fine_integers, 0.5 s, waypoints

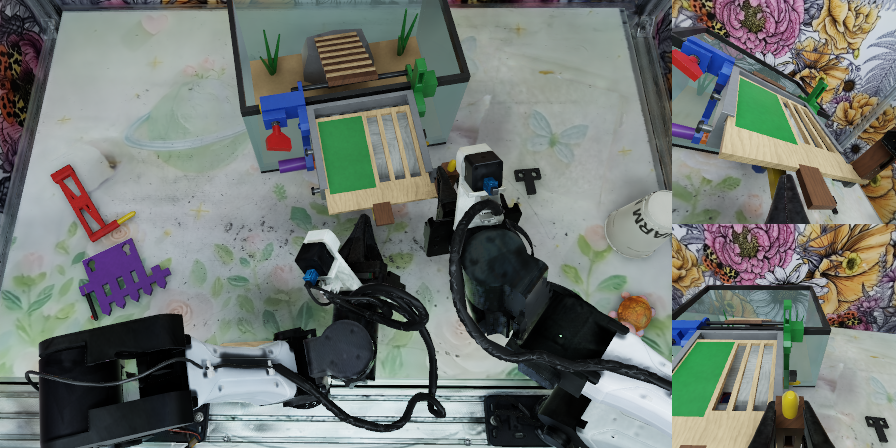R 279 -125 253, 96 17 -24, 18 -98 1, 18. L 237 -22 192, 100 -9 2, -9 -84 53, 0. Camera -1 3 844, 34 2 -94, 1 -100 -2
27858,-12493,25253,-23811,-2216,-18676,1778,23665,-2152,19151,18698,4469,18632,0

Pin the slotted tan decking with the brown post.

27879,-12515,26045,-23738,-2175,-18699,0,23662,-2156,19133,18704,4462,18634,0
